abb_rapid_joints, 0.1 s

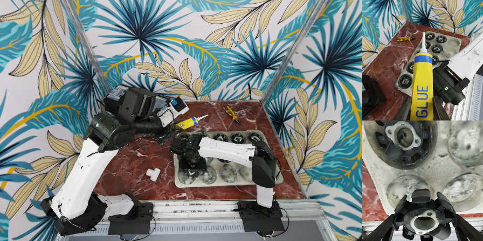R joints 63 112 91 -71 2 63, 168 14 91, -1 -5 -100, 0 -100 5, 82. L joints -38 72 108 -73 19 20, 197 83 421, 39 -71 -58, -90 -43 -8, 28. Camera -123 87 862, 62 -2 -79, -2 -100 2
T_ROB_R: MoveAbsJ [62.9,112.4,91.2,-71.3,1.8,63.2], vmax, fine, tool0;
T_ROB_R: g_MoveTo 82.0;
T_ROB_L: MoveAbsJ [-37.8,71.7,107.7,-73.1,19.1,19.8], vmax, fine, tool0;
T_ROB_L: g_MoveTo 28.2;

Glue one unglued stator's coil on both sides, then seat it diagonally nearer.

T_ROB_R: MoveAbsJ [64.6,115.8,90.8,-65.4,1.3,63.3], vmax, fine, tool0;
T_ROB_R: g_MoveTo 66.3;
T_ROB_L: MoveAbsJ [-37.7,71.6,107.3,-73.2,19.3,19.8], vmax, fine, tool0;
T_ROB_L: g_MoveTo 25.2;
